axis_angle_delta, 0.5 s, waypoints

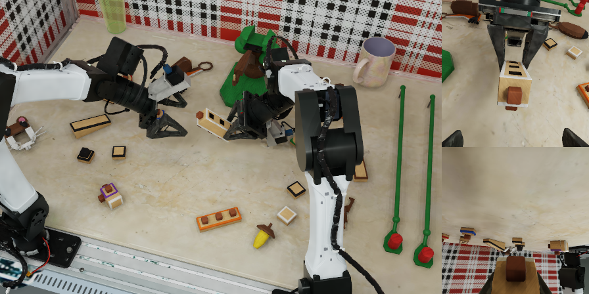R 345 -31 91, -14 68 -72, -96 -26 -6, 31. L 313 70 139, 23 -79 -56, -95 -32 6, 91. Camera -397 -216 952, 62 17 -77, 27 -96 0

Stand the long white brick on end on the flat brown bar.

right position: -0.8 0.0 -0.1; rotation: 0.02 1.00 0.00 4.2; gripper: 0.0
left position: 0.2 -1.3 1.7; rotation: -0.51 -0.68 -0.53 5.9; gripper: 9.1
